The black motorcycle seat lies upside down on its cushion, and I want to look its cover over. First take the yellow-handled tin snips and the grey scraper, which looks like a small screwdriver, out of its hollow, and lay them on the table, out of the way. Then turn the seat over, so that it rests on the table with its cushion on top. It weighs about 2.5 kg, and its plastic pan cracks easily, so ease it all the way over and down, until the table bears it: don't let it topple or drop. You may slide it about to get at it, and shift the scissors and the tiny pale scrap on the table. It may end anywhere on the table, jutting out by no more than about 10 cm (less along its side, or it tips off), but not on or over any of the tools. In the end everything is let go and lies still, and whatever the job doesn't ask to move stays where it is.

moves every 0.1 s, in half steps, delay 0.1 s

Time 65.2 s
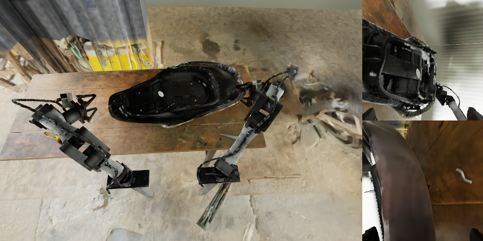C563 R582719414426544551538590477093 L405679368555529578528405515092

R529482470
R543474458
R549474441498506500500
R545478430496512499500
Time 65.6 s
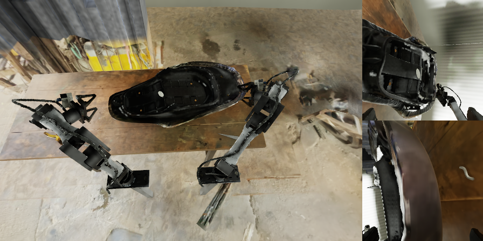C563 R583716412426543551539590480093 L405679368555529578528405515092

R522484416494520501488
R503476411496526497488
R497464413501532490483
R505460424506536485489
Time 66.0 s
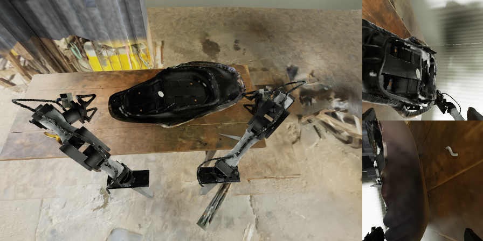C563 R586715398430543557533590473079 L405679368555529578528405515092

R504470432506536485482
R499482437502538488488
R484490445499536490479
R473492450499534490485
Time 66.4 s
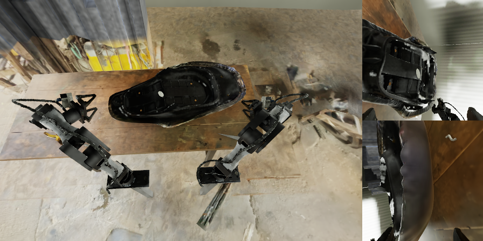C563 R582710385441543568531590470057 L405679368555529578528405515092

R469492453500534488478
R468494455500534488485
R468496455497534490478
R468496457497534492485
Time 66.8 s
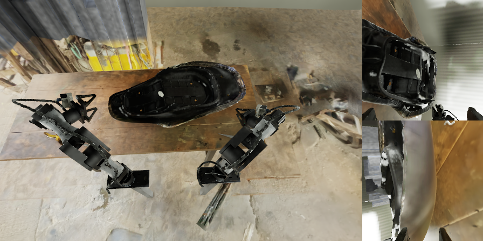C563 R573708375452544576529590466029 L405679368555529578528405515092

R463498460497534492483
R459500464497534493490
R456502471495530495494
R454504481495530495500
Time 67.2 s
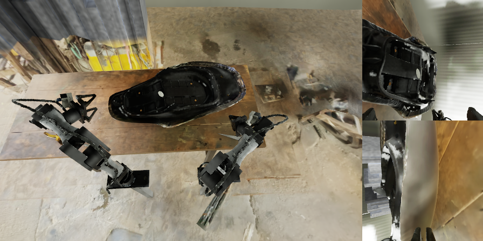C563 R562707367462544581528589465006 L405679368555529578528405515092

R455506487494528497500
R463508491494530497500
R484506498494532499500
R498506502496532499496
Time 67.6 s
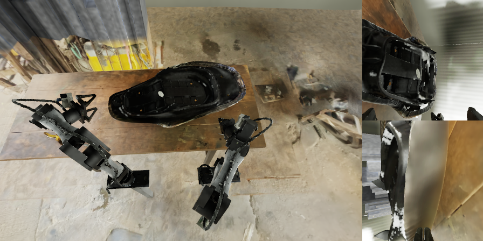C563 R549706363465545582529589464004 L405679368555529578528405515092

R505508505496532497500
R505506505499530496500
R509500507501528496500
R517500509503528496500
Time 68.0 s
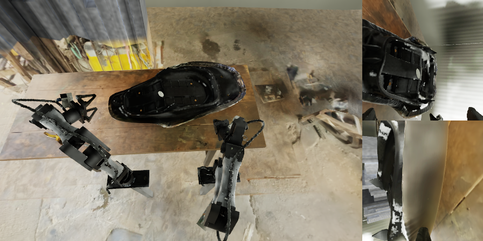C563 R543707362467547582527588461000 L405679368555529578528405515092

R523500507503526496500
R521498507505524495500
R515496508505522495500
R509498505505520495500
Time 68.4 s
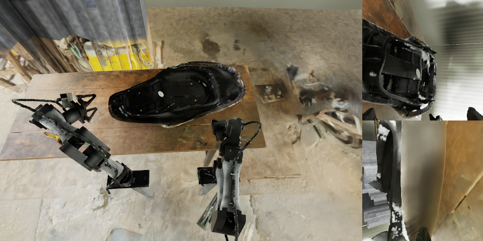C563 R541707362471548583526587459000 L405679368555529578528405515092

R515498506505520497500
R525498510505522497500
R529498510505520497500
R525498510505518495500
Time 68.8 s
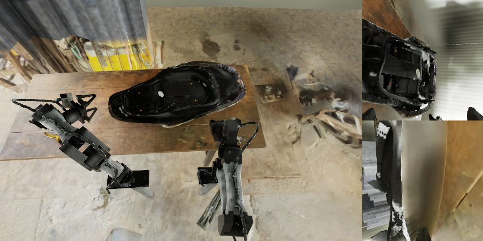C563 R540707362472548583525587458000 L405679368555529578528405515092

R523496509505516495500
R521496509507514497500
R521496507507512497500
R515494506507508497500
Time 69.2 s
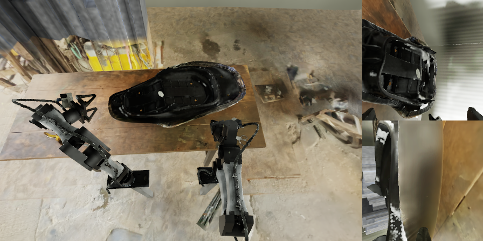C563 R541708362476549584524587457000 L405679368555529578528405515092

R509490505504506499500
R505492505
R503494505
R500496502
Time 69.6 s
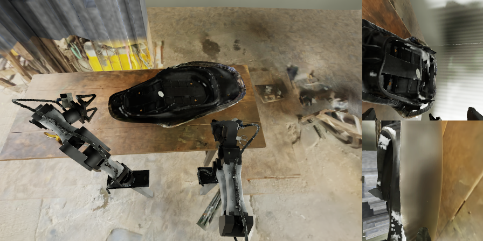C563 R542707362479547586524587458000 L405679368555529578528405515092

hold
hold
hold
R494506511506498501500
R490514525510498501500
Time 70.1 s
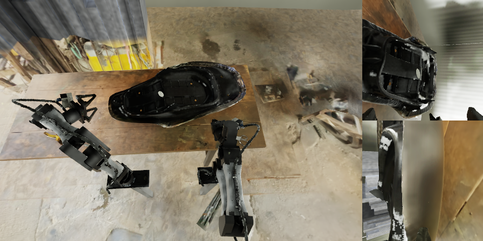C563 R542707363479546586524588458000 L405679368555529578528405515092

R489522535512498504500
R488524539512500504500
R490510539516500502500
R490498541520500503500
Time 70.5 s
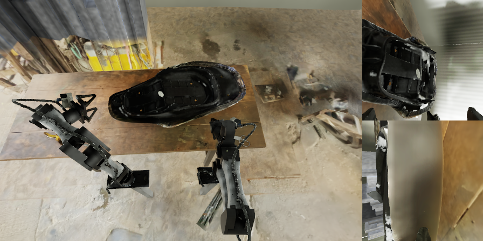C563 R541712367478544587523589460000 L405679368555529578528405515092

R496486544522498503500
R499480546522496503500
R500472557522492503500
R501464565524488503500
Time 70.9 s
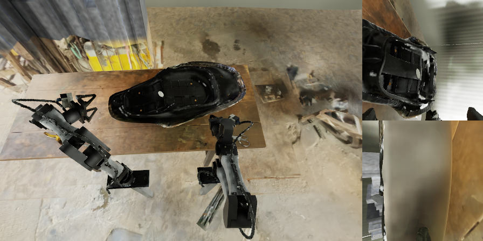C563 R541713373478539589521591465000 L405679368555529578528405515092

R497452578528482504500
R492426594538478504500
R488402607544474502500
R485388589548476501500
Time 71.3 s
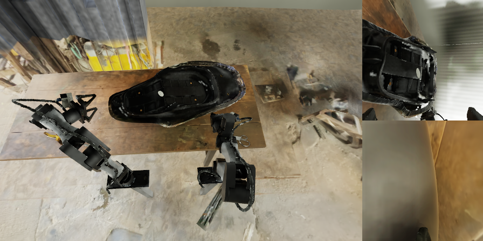C563 R544722381475546585518589458000 L405679368555529578528405515092

R484370597553474500500
R481372574551478497500
R483380590549474497500
R481384602547470497500
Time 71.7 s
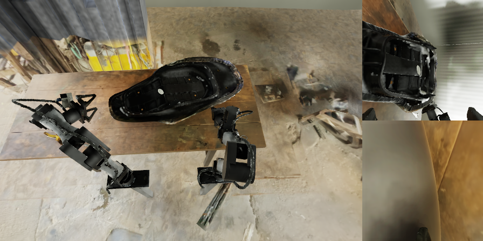C563 R545721389471544585518590460000 L405679368555529578528405515092

R478392620545464498500
R476392594545468498500
R475396589545468498500
R470402591543466498500
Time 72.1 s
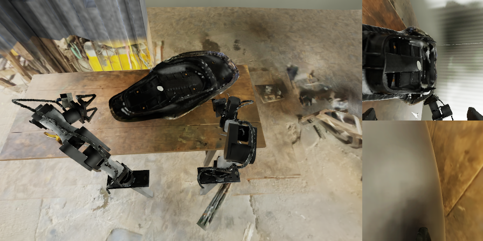C563 R545718402464541584519591464000 L405679368555529578528405515092

R468414606536462499500
R463416612536460499500
R460420605535460499500
R457426599533460499500
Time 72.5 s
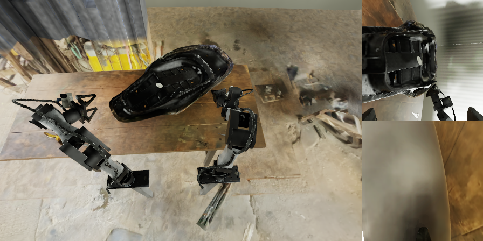C563 R545716417456536582521593470000 L405679368555529578528405515092

R452434594528460500500
R446440591524460500500
R441446588522460499500
R433454585518458501500
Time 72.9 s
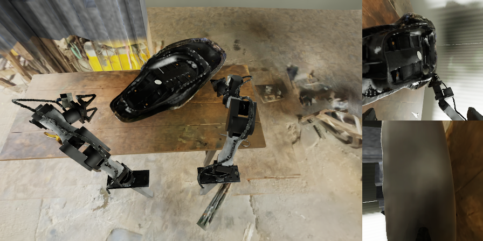C563 R544712432447532578523595478000 L405679368555529578528405515092

R426462580514458500500
R423470570512460500500
R423474557510462501500
R428478538508466501500 L500506500
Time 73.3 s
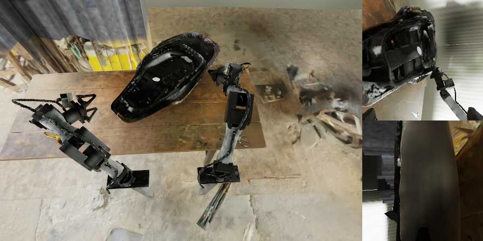C563 R540710447438529573526595484000 L405679368555529578528405515092

R431482526508468503500 L500512502
R448472498506472503500 L500530502502500498500
R460464480506476501500 L498546502
R476450454504482501500 L497554504
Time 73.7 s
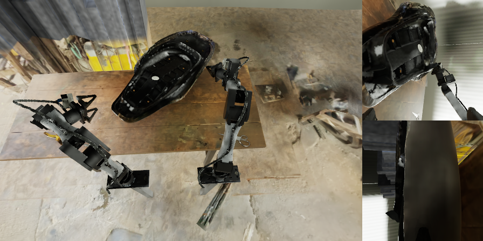C563 R538709453434529570527595486000 L405681368555529578528405515092

R487432435504484501500 L495552507506500499500
R501418425502490500500 L495546507508500499500
R512412421502498498500 L493542507508500499500
R518424420499504496500 L495538507510500499500
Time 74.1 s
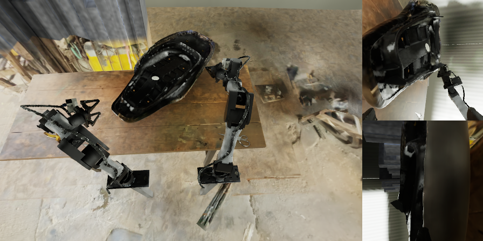C563 R537702446431528567527595488000 L405690368556529578527405516092

R521442414493508495500 L497536508510500499500
R516464434490506497500 L497524506510500499500
R516466436489510494500 L497524508510500499500
R518468432487512494500 L497526508510500497500
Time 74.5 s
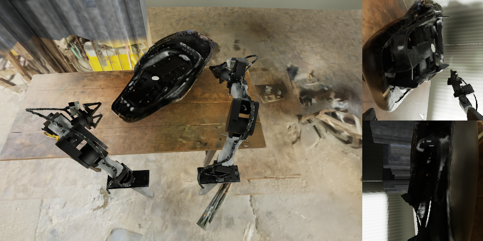C563 R540691435435529570528595487000 L404697368556528578527405515092

R522464420485514494500 L499534506508500497500
R518466434489512494500 L499528506509500495500
R520464432489512494500 L499526506508500497500
R519472428486512496500 L497528506510500497500
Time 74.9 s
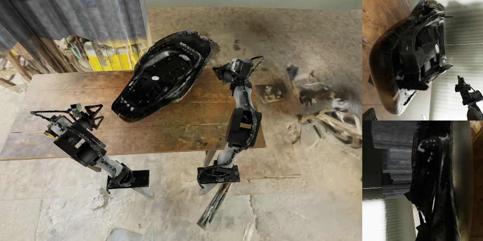C563 R543683426441533574529594482000 L404702369556527578526405514092

R522474418482514495500 L499534506508500497500
R516478432486512496500 L499526506508500497500
R516474430486512496500 L499526506508500497500
R517478426484512496500 L499526506510500497500
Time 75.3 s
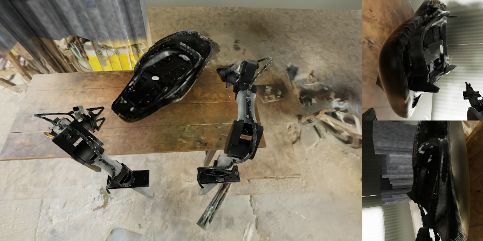C563 R546675417447536577530593477000 L403708369556526579526404513092

R520476416481514495500 L501534506509500495500
R516480430484512496500 L501526504509500495500
R514476429484512496500 L499526504509500495500
R517468428485512494500 L499526506509500495500
